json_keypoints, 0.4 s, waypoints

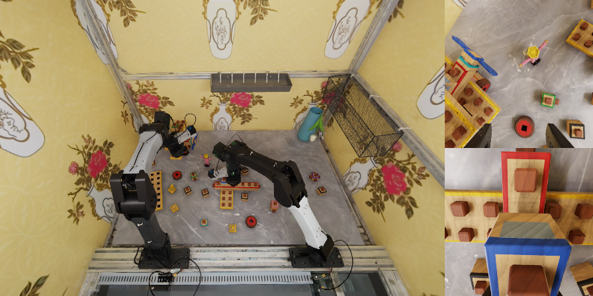R 321 16 79, 0 -3 -100, 100 -1 0, 31. L 425 250 213, 39 -33 -86, -83 -54 -17, 48. Camera -141 58 882, 65 1 -76, 0 -100 -2
{"right": {"points": [321.6, 19.7, 199.1, 295.8, 16.5, 79.2, 346.7, 16.1, 79.1]}, "left": {"points": [378.5, 289.9, 316.0, 397.3, 231.8, 207.2, 453.3, 268.2, 218.6]}}

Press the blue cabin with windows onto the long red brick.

{"right": {"points": [322.1, 20.6, 193.8, 312.2, 17.5, 73.9, 332.2, 17.3, 73.9]}, "left": {"points": [378.8, 289.8, 316.1, 397.5, 231.8, 207.4, 453.7, 268.2, 218.8]}}
